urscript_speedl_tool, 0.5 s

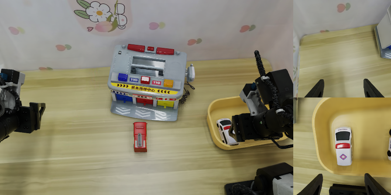R 271 641 242, -15 97 18, 99 13 11, 68. L -308 572 289, 9 68 73, 99 0 -12, 62. Camera 752, 0 88 48, 100 0 0

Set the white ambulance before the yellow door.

speedl(in_tool([-0.003, 0.022, 0.021, 0.01, -0.01, -0.01]), a=5) # right
rq_move(70) # right
speedl(in_tool([0.000, 0.000, 0.000, 0.00, 0.00, 0.00]), a=5) # left
rq_move(87) # left
